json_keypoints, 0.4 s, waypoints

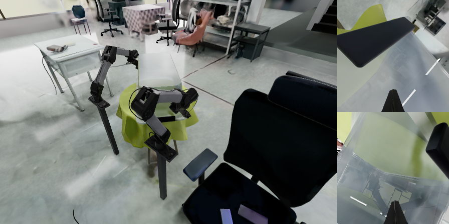R 235 -244 136, 32 73 -61, -91 5 -42, 0. L 531 336 109, 35 -86 -36, 67 -4 74, 0. Camera -433 -795 820, 57 50 -65, 66 -75 0
{"right": {"points": [197.1, -331.7, 209.2, 244.2, -244.9, 140.4, 226.0, -243.9, 132.1]}, "left": {"points": [488.6, 439.4, 152.9, 537.2, 335.5, 116.5, 523.8, 336.3, 101.7]}}

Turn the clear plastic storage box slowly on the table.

{"right": {"points": [195.5, -331.1, 216.5, 244.5, -243.2, 150.4, 226.6, -242.3, 141.4]}, "left": {"points": [485.9, 428.5, 169.8, 531.0, 322.4, 135.1, 517.2, 323.2, 120.6]}}
